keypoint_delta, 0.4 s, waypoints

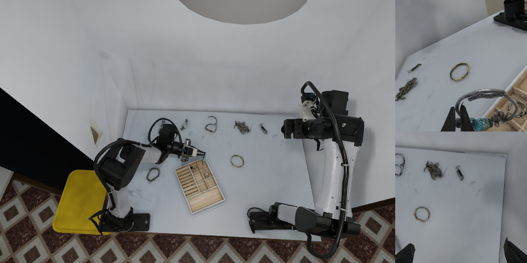R 348 673 369, -3 88 47, 100 2 4, 92. L 17 893 366, 97 21 -14, -22 38 -90, 4. Camera 980, -1 88 47, 100 1 0

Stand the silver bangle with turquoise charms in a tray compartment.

R500500500 L497514501501500506499503498
